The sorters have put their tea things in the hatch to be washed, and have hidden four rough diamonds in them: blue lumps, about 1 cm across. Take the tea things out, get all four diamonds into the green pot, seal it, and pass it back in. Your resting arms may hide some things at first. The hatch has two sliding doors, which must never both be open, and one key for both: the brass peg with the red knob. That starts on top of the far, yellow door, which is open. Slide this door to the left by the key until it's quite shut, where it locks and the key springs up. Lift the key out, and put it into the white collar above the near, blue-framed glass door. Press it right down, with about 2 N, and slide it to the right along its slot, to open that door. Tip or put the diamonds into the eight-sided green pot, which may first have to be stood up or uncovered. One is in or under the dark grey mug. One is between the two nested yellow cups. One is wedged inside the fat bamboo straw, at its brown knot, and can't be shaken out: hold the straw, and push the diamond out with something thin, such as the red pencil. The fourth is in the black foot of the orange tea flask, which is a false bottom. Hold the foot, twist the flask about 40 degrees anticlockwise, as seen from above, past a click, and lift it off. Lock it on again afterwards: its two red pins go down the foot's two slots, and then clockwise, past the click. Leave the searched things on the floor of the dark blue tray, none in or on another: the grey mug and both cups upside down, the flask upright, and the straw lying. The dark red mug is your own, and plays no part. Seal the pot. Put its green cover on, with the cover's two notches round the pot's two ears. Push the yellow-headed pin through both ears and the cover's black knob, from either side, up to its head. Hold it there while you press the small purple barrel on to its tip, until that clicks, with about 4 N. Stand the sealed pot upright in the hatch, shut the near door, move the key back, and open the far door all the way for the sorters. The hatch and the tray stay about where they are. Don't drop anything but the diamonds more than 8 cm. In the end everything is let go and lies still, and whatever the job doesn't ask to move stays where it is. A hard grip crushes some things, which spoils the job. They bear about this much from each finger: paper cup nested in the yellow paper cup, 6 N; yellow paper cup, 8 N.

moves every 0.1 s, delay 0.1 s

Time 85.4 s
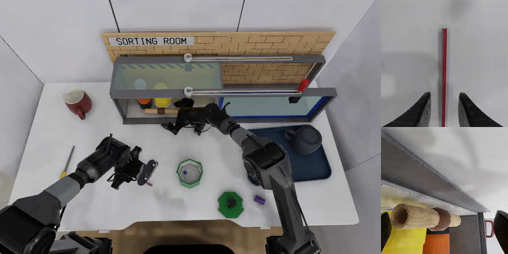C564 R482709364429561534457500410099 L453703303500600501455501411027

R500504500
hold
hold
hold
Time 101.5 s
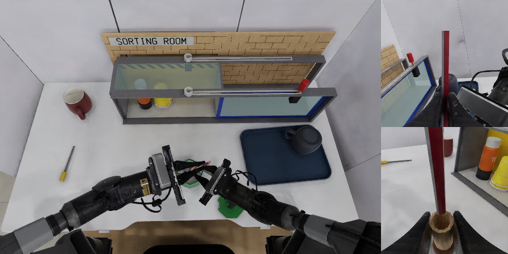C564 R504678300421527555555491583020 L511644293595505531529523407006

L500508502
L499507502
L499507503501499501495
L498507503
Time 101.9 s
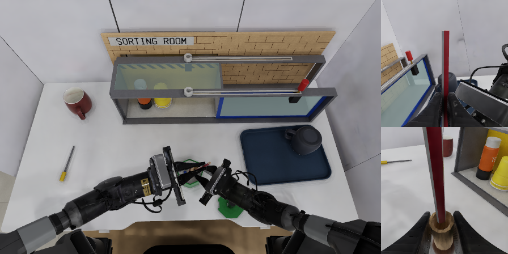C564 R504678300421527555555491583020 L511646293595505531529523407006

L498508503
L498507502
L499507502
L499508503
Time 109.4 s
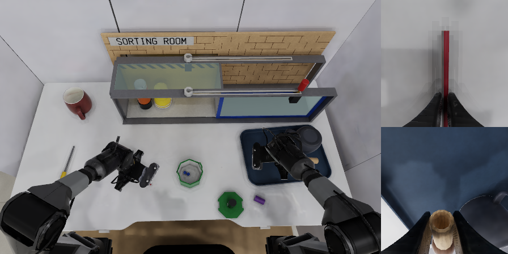C564 R585699313541590514505482598019 L453714304500600501455501411006

R518544484485495493490 L500505500
R509532492493497497490
R506524498
R506513499
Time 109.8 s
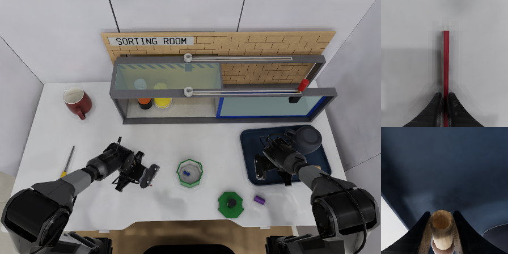C564 R590711308546589502499499600019 L453715304501600500454500411006

R506507498
R505504497
R505503497
R505503497
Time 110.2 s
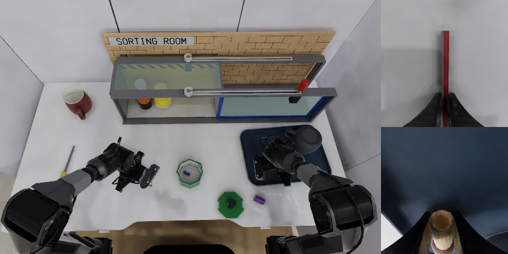C564 R590713309545589502498499600019 L453716304500600500454500411006

R505503497
R505503497
R503503497
R502502497
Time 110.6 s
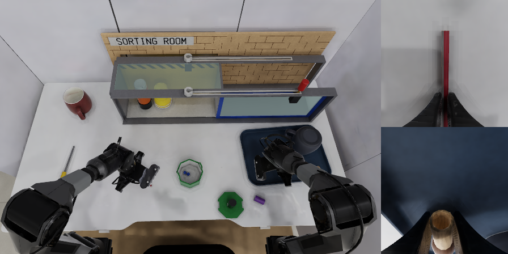C564 R591713309547588501498499600019 L453716304500600500454500411006

R501502498
R500502498
R500501498
R500501498
R500501498
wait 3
R500501499500500500540 L500500500500500500521
R500501499500500500540 L500500500500500500521
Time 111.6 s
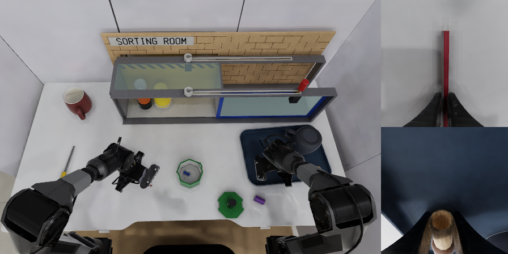C564 R591713308547588501498500600024 L453716304500600500454500411008

R500500500500500500540 L500500500500500500515
R500500500500500500526 L500500500
R500499499499500500513
R500498498
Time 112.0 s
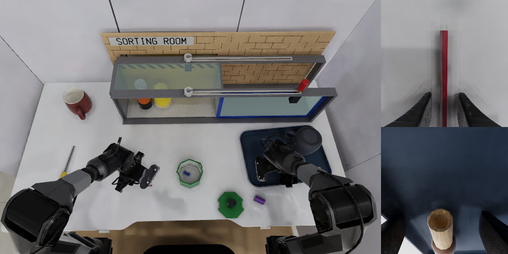C564 R592714308548588500500500600072 L453716303500600500454500411025

R500498498
R500498498
R499492499 L500493500
R498487500 L500486500
R492470500 L500476500
R486453503 L501466501
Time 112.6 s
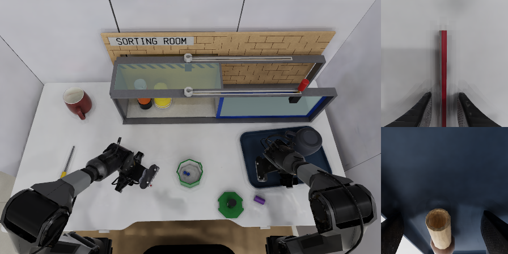C564 R592713307548588498500502600074 L453715303500600500454500411025

R473446514510501505500 L501464502
R461448525520503511500 L501467502
R448465539528504519500 L501477501
R440480548532506524500 L502485502
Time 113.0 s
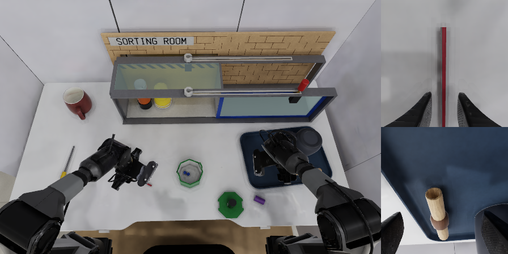C564 R584701309543590503504494600074 L452707303500600500455500411025

R433493555532505528500 L502490502
R429498560531504530500 L502492502
R426500559527504531500 L502492502
R424501557524504532500 L502492502
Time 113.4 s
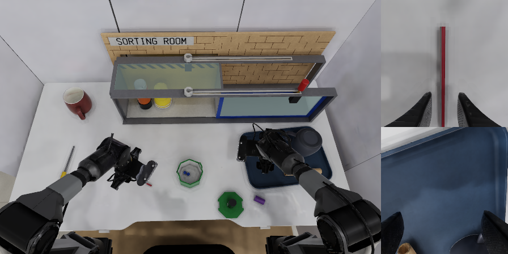C564 R569702321523594526515471595074 L452705303500600499455499411025

R421499554523504534500 L502493502
R419497552522505535500 L502496501
R417494549521505538500 L501498500
R415491547520506540500
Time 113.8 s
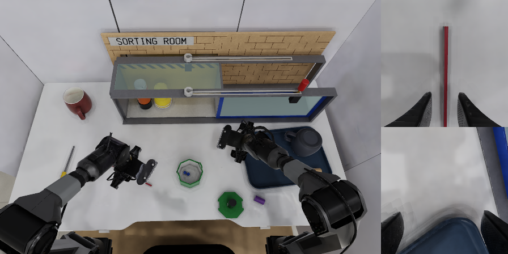C564 R544709338491588546535459584074 L453704304500600501455501411025

R417487543519507542500
R418483540518507544500
R424483531515506545500
R428482525514504545500
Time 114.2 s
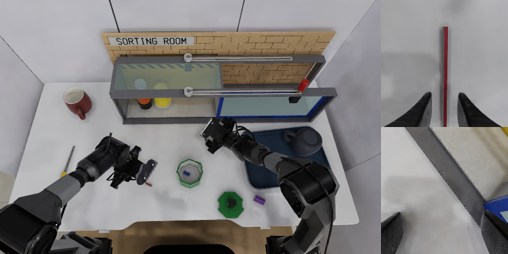C564 R521711350463568563561467572074 L453703304500600501455501411025

R436479519513504544500
R441476516512504545500
R445472525510503536500
R447467535510502527500
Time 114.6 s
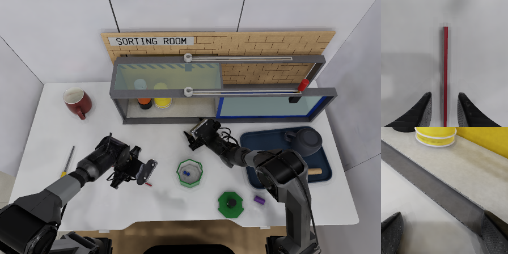C564 R503713355444541571576491565074 L453703304500600501455501411025

R450464542508501516500
R454465543507500510500
R461470536505499506500
R466474530504499503500
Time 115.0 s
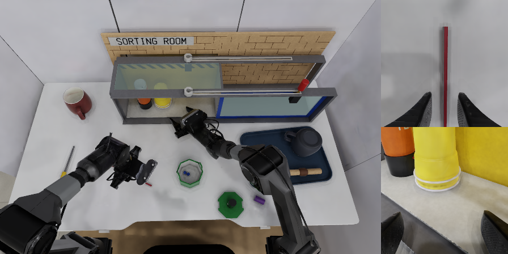C564 R490709368440528575578501562074 L453703304500600501455501411025

R476478517504498502500
R482479508504498502500
R487479503504498502500
R488478502505498502500
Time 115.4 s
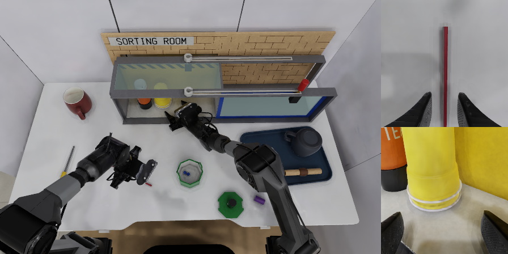C564 R486709373441529575579502562074 L453703304500600501455501411025

R488477502505498502500
R488477502505498503500
R490480501504498502500
R494485500503498501500
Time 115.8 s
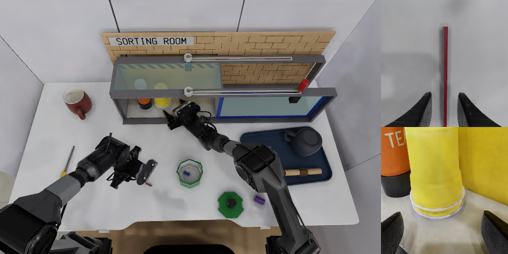C564 R484707374440527575578502562074 L453703304500600501455501411025

R497489500
R499493500
R500496500
hold
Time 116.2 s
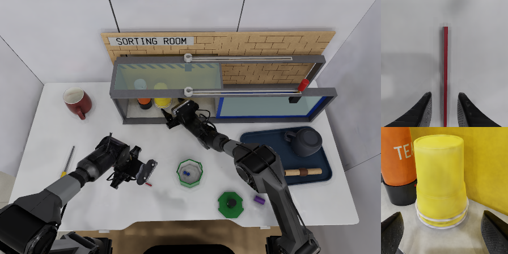C564 R483704374438525575577501563074 L453703304500600501455501411025

hold
hold
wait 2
R496501505
R491501510
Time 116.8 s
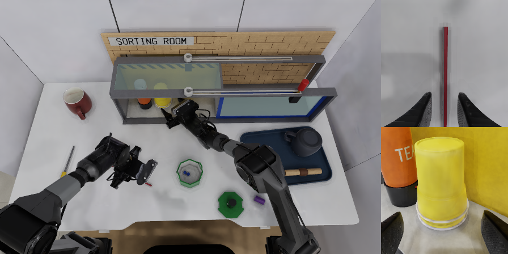C564 R483704374438524575577501564074 L453703304500600501455501411025

R484501518
R479506521
R479509519
R481510517
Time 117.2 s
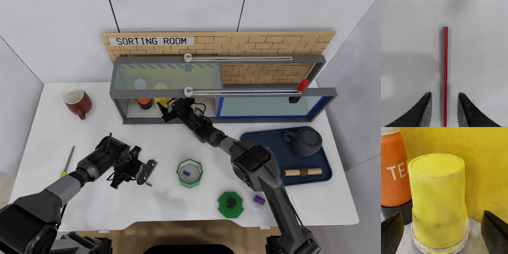C564 R479701380438523575577501563074 L453703304500600501455501411025

R486510512
R490510509
R494509504
R497509501
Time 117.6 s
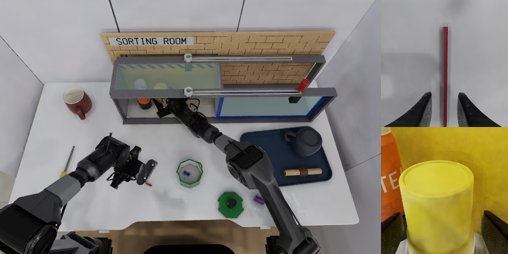C564 R474702385438524575577501563074 L453703304500600501455501411025

R498508499
R498507499
R498507499
R498507499
R498506499
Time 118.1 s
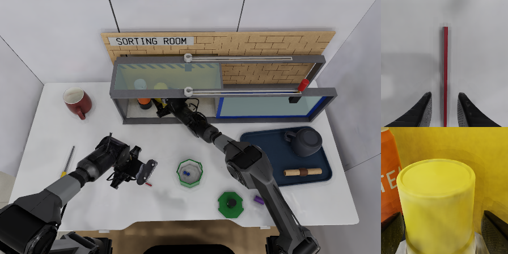C564 R474703385438524575577501563074 L453703304500600501455501411025

R499504499
hold
hold
hold
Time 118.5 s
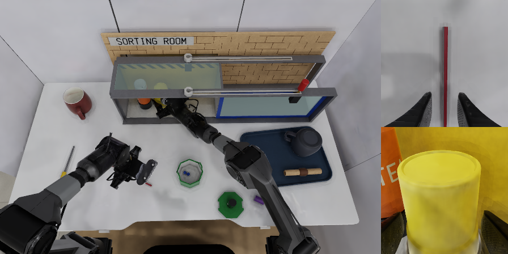C564 R473705385438525575577501564074 L453703304500600501455501411025

R500500500501500501494
R500499500501500501494
hold
hold
hold
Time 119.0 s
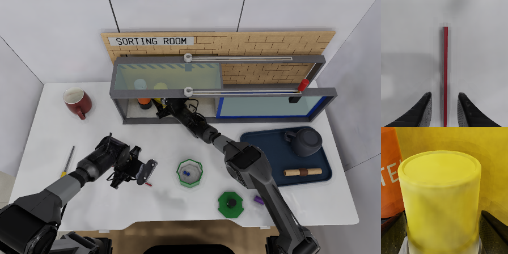C564 R473705385438524575577501564069 L453703304500600501455501411025

hold
hold
hold
hold
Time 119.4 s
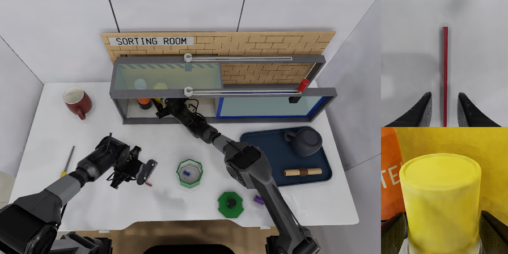C564 R473704385438524575577501564069 L453703304500600501455501411025

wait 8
R500501500500500500505
R500500500500500500505
hold
hold
hold
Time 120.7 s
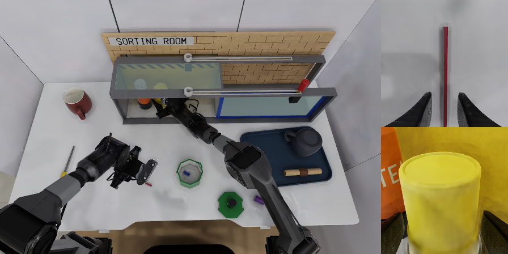C564 R473704385438524575577501564073 L453703304500600501455501411025

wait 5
R500500500500500500492
R500500500500500500492
R500501500500500500495
hold
hold
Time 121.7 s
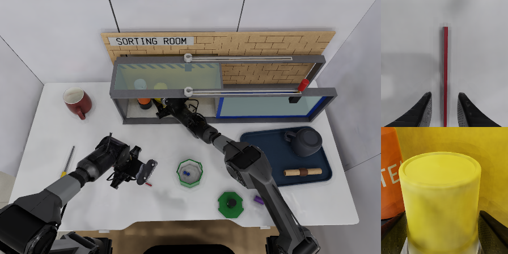C564 R473704385438524575577501564066 L453703304500600501455501411025

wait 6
R500500500500500500505
R500500500500500500505
hold
hold
hold
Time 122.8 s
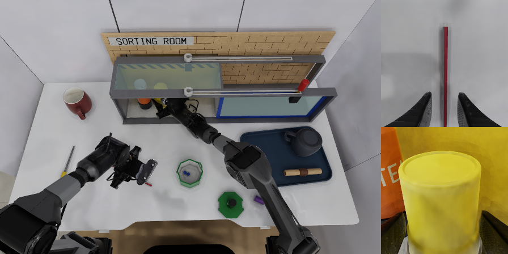C564 R473704385438524575577501564070 L453703304500600501455501411025

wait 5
R500500500500500500493
R500500500500500500493
hold
hold
hold
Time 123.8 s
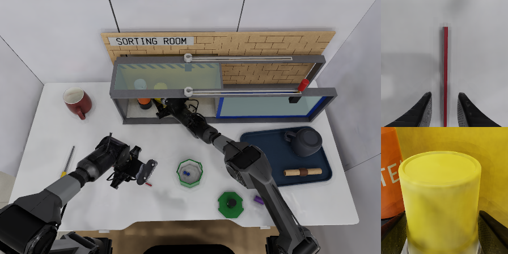C564 R473704385438524575577501564066 L453703304500600501455501411025

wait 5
R501498499
R501496498
R503497492499499500500
R504497486499498499500
R506498479500497499500
R506498474500496500500
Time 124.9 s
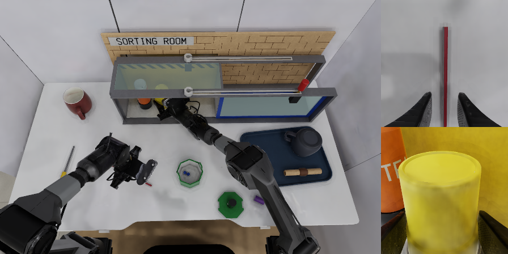C564 R475704382438524574577501564066 L453703304500600501455501411025

R506498470500494500500
R506498468500494499500
R506498466500494499500
R506498466500494500500
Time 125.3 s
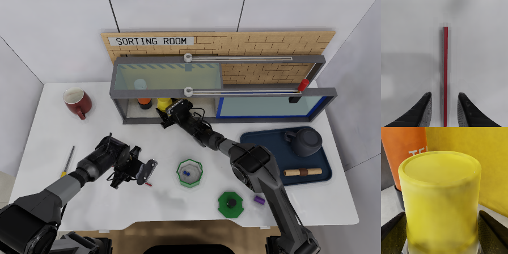C564 R477704373434524571574501568066 L453703304500600501455501411025

R506499467501493500500
R506499467501493500500
R506499468501494500500
R506499468500494500500
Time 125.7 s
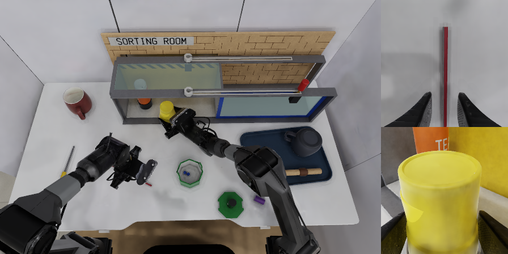C564 R480705363430524567569501572066 L453703304500600501455501411025

R506498469500494500500
R506499469500494499500
R505498472501494500500
R503496475501495500500
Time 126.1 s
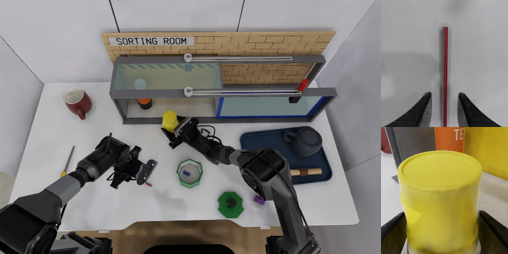C564 R482706354427525564566502575066 L453703304500600501455501411025

R501494484502496500500
R499494492502497500500
R498493497
R499494498
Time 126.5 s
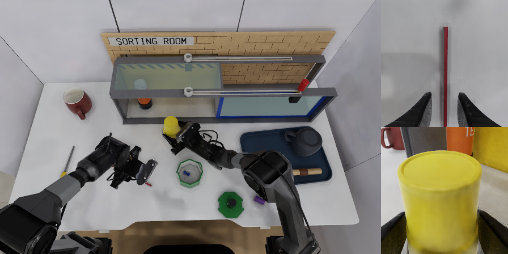C564 R483706348425525561564502577066 L453703304500600501455501411025

R499494498
R499494499
R499495499
R500498500
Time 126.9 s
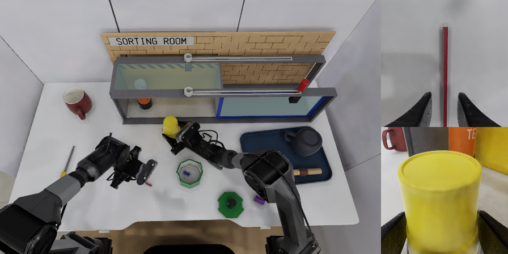C564 R483705348424525561563501578066 L453703304500600501455501411025

hold
hold
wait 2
R500496500
R500492500
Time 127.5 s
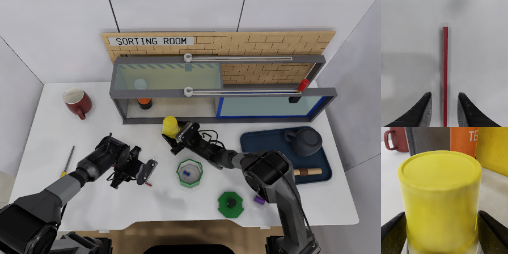C564 R483705348424524560562501578066 L453703304500600501455501411025

R500484500
R501479500
R501472500
R501467500
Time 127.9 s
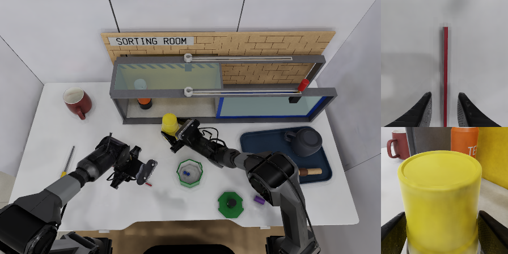C564 R483698348424523560562500579066 L453703304500600501455501411025

R501464500
R501462501
R500465502
R499469503
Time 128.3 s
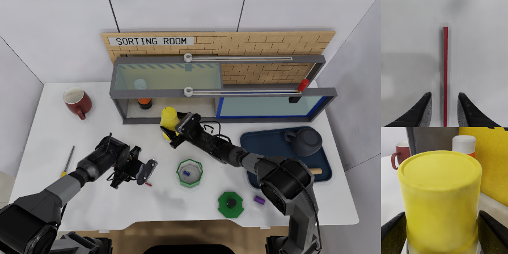C564 R483686347424524560562500579066 L453703304500600501455501411025

R513485502498502500500 L507496510502491499500
R527499500497504499500 L513492520505481497500
R548513497496506498500 L520487531507469494500
R564521495495509497500 L524486537507462492500
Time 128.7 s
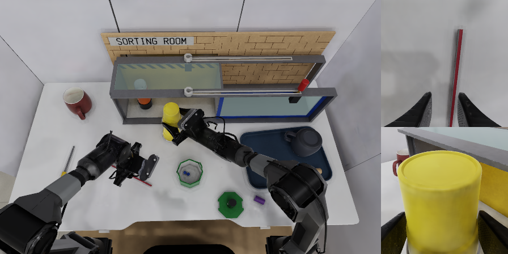C564 R488681347425525561563500578066 L455701307502600505465505407025

R573523497496510497500 L526485540507458491500
R575523499497512496500 L528484541507457489500
R575522500498513496500 L529483540507457487500
R575522500497513496500 L528482540506457486500
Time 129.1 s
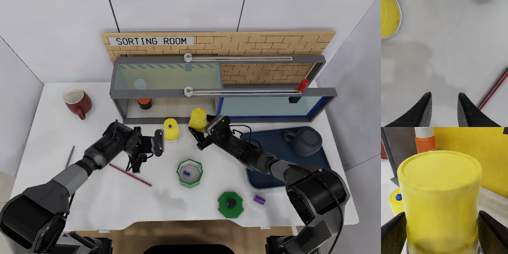C564 R511688345434531568572502569066 L464695320508599515509514401025

R575521498497514496500 L528481539505457484500
R575521495497514496500 L528480538505458483500
R574521489497515496500 L528480537504459482500
R573521485497516497500 L529479536504459481500
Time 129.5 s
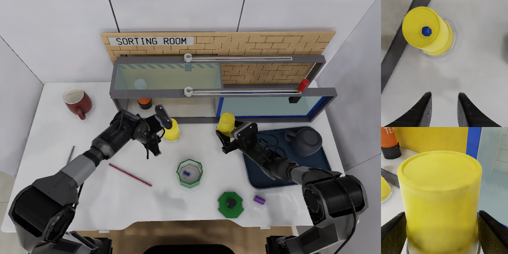C564 R537695343447536577583501556066 L473688331515595526555514418025

R571520478496516498500 L525481532503464482500
R570519473496517498500 L522483528502468483500
R550521478497513499500 L513491519501480489500
R531525485498508499500 L507497512501489495500
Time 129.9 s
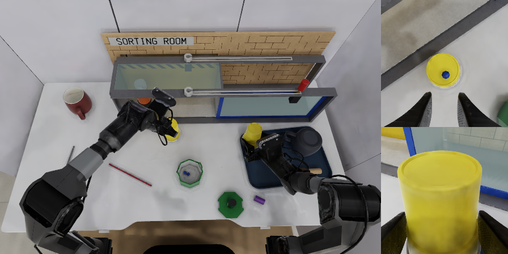C564 R560701336463541584592501540066 L481681340521591536584502446025

R513522493499503499500 L502502507501496499500
R507521497 L501503505
R505514499 L501502505
R504509499 L501502505
